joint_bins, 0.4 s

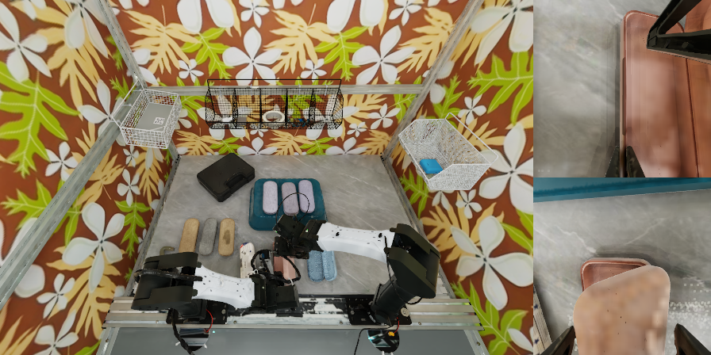R joints 57 97 61 -37 1 59, 192 -2 48, 16 25 -96, -1 -97 -25, 80. L joints -87 87 35 -22 -37 -89, 115 46 23, 62 -19 -76, 4 -96 27, 5. Camera -117 63 864, 64 1 -77, 0 -100 -1

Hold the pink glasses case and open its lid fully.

121 110 121 117 125 122 188 128 128 128 128 128 128 0
